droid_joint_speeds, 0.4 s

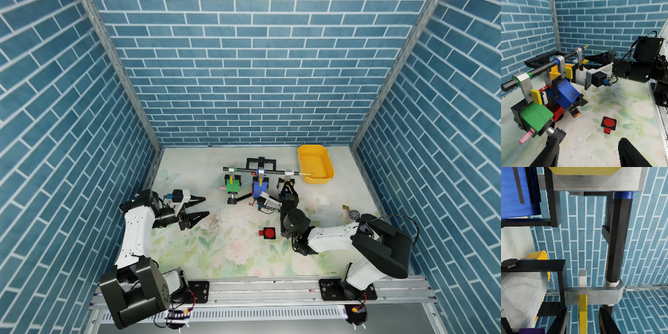R joints 56 91 31 67 61 -96, 323 -96 208, 99 -9 4, -4 2 100, 28. L joints 21 69 51 -78 83 95, 217 209 248, 33 -94 -12, -94 -34 1, 54. Camera -127 61 877, 64 -2 -77, -2 -100 1

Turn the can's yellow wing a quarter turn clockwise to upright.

[0.01, 0.02, 0.00, 0.04, 0.02, -0.02, 1.00, 0.01, -0.01, 0.00, 0.01, 0.00, -0.01, 0.40]
